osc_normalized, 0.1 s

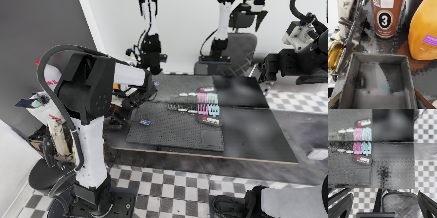R 275 -277 307, 47 -1 -88, -2 -100 0, 92. L 319 274 78, -5 78 -63, 100 4 -3, 82. Camera -79 -4 559, 68 10 -73, 9 -99 -5

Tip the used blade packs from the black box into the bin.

[0.000, 0.000, 0.000, 0.000, 0.000, 0.000, -1.00, 0.000, 0.000, 0.000, 0.000, 0.000, 0.000, -0.49]
